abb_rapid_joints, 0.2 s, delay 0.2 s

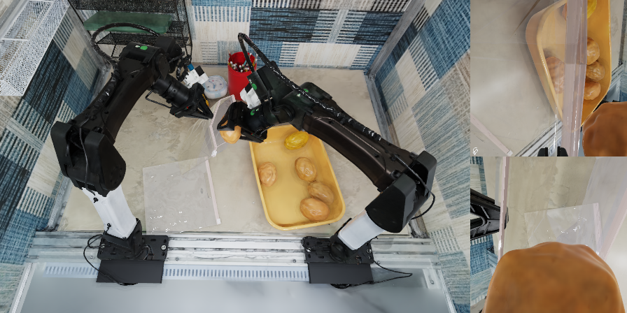R joints 41 95 90 -50 -23 51, 274 24 241, 13 65 -75, 0 -76 -65, 65. L joints -16 106 104 -79 43 -10, 328 90 235, -8 -69 -72, -14 -71 69, 4. Camera -108 20 832, 46 -1 -89, 1 -100 2
T_ROB_R: MoveAbsJ [41.2,94.6,90.2,-50.4,-23.4,51.4], vmax, fine, tool0;
T_ROB_R: g_MoveTo 65.1;
T_ROB_L: MoveAbsJ [-16.3,106.1,104.4,-78.6,42.7,-9.9], vmax, fine, tool0;
T_ROB_L: g_MoveTo 3.9;

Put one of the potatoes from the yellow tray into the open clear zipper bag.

T_ROB_R: MoveAbsJ [42.0,96.3,86.2,-41.1,-21.8,54.5], vmax, fine, tool0;
T_ROB_R: g_MoveTo 78.6;
T_ROB_L: MoveAbsJ [-16.3,106.1,104.4,-78.6,42.5,-9.9], vmax, fine, tool0;
T_ROB_L: g_MoveTo 0.0;
